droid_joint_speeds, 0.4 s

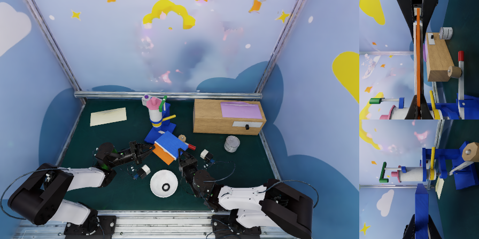R joints 62 71 14 56 37 89, 245 -69 201, 91 41 -2, -1 -2 -100, 14. L joints -24 84 20 64 44 89, 266 54 200, 36 -93 1, 0 -1 -100, 3. Camera -131 -47 880, 63 -2 -77, -1 -100 2

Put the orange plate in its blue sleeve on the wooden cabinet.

[0.01, 0.00, 0.00, -0.01, -0.04, 0.01, 1.00, -0.02, 0.01, 0.00, 0.02, 0.02, -0.01, 0.75]
